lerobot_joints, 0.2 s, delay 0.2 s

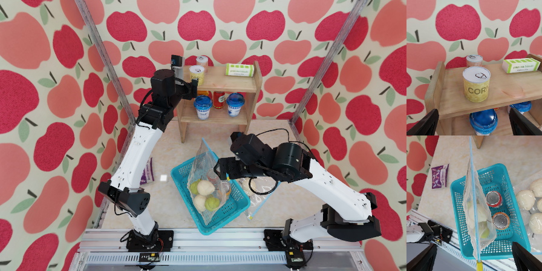R joints 67 84 109 -78 9 47, 175 -17 340, 40 45 -80, 30 -89 -34, 93. L joints -23 98 123 -30 -6 -1, 467 136 512, 96 -28 -10, -28 -96 -1, 83. Camera -118 68 878, 64 0 -77, 0 -100 0
{"right_j1.pos": 66.5, "right_j2.pos": 83.8, "right_j3.pos": 108.6, "right_j4.pos": -78.1, "right_j5.pos": 9.4, "right_j6.pos": 46.8, "right_grip.pos": 99, "left_j1.pos": -22.6, "left_j2.pos": 98.0, "left_j3.pos": 122.8, "left_j4.pos": -30.0, "left_j5.pos": -5.9, "left_j6.pos": -1.0, "left_grip.pos": 89}

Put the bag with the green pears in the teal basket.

{"right_j1.pos": 58.1, "right_j2.pos": 74.6, "right_j3.pos": 104.4, "right_j4.pos": -77.5, "right_j5.pos": 3.0, "right_j6.pos": 39.4, "right_grip.pos": 100, "left_j1.pos": -22.6, "left_j2.pos": 98.0, "left_j3.pos": 122.8, "left_j4.pos": -30.0, "left_j5.pos": -5.9, "left_j6.pos": -1.0, "left_grip.pos": 90}
